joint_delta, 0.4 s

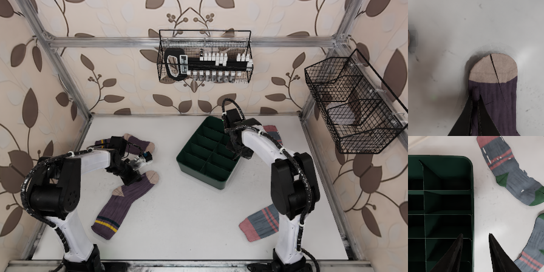R joints 20 111 91 -54 18 47, 422 -207 125, 36 -20 -91, -49 -87 0, 42. L joints -5 107 61 -30 15 47, 360 232 17, 19 -28 -94, -81 -59 2, 9. Camera -139 -60 892, 64 1 -77, 1 -100 -1

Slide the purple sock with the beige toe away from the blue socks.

R500502499497505503501 L560482491478502520491
